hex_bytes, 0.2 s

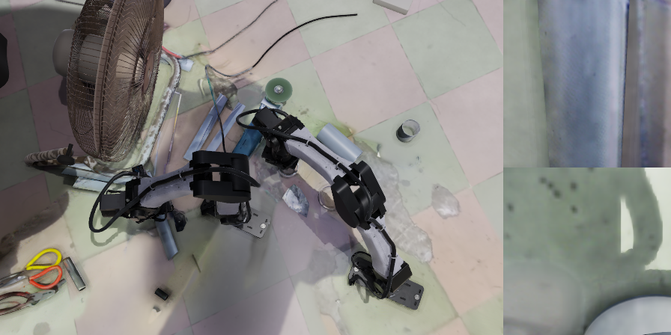R 79 1236 384, 0 100 -1, 93 0 -38, 16. L -278 1219 246, -5 99 16, 93 -1 37, 58. Camera 1258, 0 96 29, 100 0 0

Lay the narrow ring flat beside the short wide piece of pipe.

7FC8018028007FF7EAE6D8008008008008008005E9
